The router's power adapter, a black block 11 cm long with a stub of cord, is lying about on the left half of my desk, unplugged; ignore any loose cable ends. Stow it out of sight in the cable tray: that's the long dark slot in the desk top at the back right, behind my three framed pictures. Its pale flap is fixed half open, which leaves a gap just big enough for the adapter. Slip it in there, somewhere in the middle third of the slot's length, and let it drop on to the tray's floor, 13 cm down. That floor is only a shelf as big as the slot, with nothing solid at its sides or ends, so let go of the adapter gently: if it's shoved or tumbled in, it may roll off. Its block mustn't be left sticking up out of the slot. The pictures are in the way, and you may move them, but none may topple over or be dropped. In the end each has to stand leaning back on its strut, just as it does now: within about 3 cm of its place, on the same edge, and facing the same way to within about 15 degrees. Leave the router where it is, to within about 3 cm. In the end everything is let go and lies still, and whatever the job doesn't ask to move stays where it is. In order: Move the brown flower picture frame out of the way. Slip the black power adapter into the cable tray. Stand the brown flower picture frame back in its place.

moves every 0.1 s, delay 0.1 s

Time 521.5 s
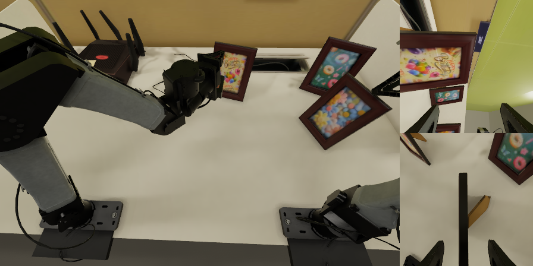C558 R605580330461583539591528531049 L514582361557503582491401509077

R481526510498500503493
R484517506498501503500
R488507502498501502477
R492501500498502501477
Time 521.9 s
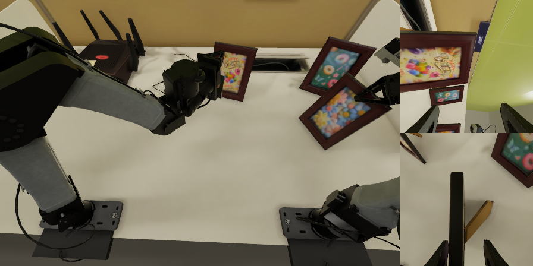C558 R602587333459583538590530532030 L514582361557503582491401509077

R493499500499501501490
R495499499
R496499499
R496499499
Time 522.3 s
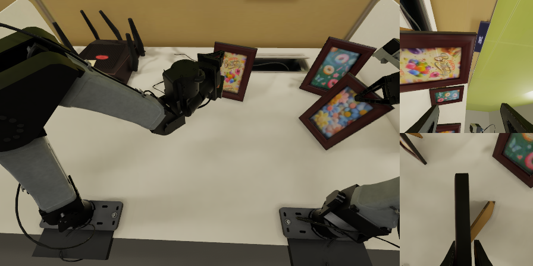C558 R601587333459583538590531531020 L514582361557503582491401509077

R496499499499501500480
R498498499499500499480
R500498499500500499488
R500498499500500499488
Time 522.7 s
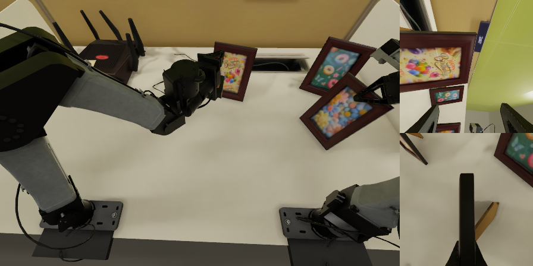C558 R601587333458583538590531531013 L514582361557503582491401509077

R500498499500500499488
R500479499
R499460499
R502462503502500498490
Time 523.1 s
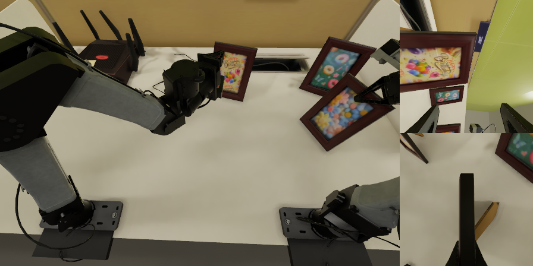C558 R599584330457584534590534529013 L514582361557503582491401509077

R505473510506500497490
R502487507504500499490
R501491505
R501491505503499500490
